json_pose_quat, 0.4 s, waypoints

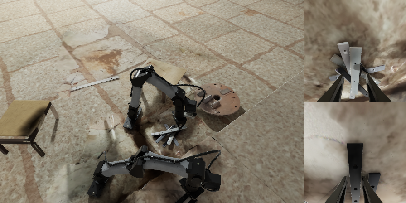R 467 -196 117, -1 0 -100, 81 -58 0, 32. L 327 223 66, 9 -9 -99, 54 -83 13, 45. Camera 408 -583 1112, -21 66 -72, 95 31 0
{"right": {"position": [0.467, -0.196, 0.117], "rotation": [0.000, -0.889, -0.457, 0.005], "gripper": 0.032}, "left": {"position": [0.327, 0.223, 0.066], "rotation": [0.056, 0.956, 0.286, 0.031], "gripper": 0.045}}

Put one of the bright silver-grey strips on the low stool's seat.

{"right": {"position": [0.469, -0.192, 0.172], "rotation": [-0.024, -0.886, -0.460, -0.057], "gripper": 0.033}, "left": {"position": [0.337, 0.227, 0.054], "rotation": [0.061, 0.958, 0.278, 0.043], "gripper": 0.044}}
